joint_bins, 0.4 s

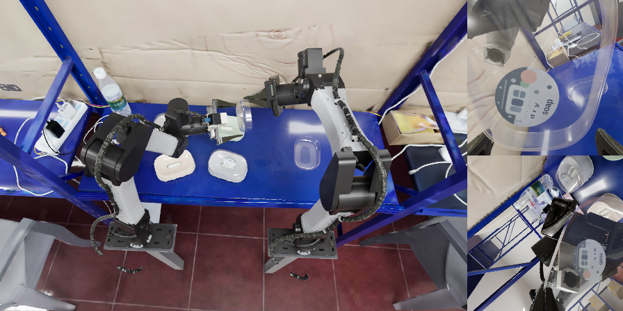R joints 6 90 81 -49 -65 69, 332 -60 275, 12 93 -36, -60 -22 -77, 3. L joints -22 103 40 62 57 31, 330 -32 174, 20 -98 -1, -85 -17 -50, 92. Camera -164 -28 848, 48 0 -88, 4 -100 2

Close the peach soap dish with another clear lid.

128 128 128 128 128 128 0 122 102 127 104 123 127 255
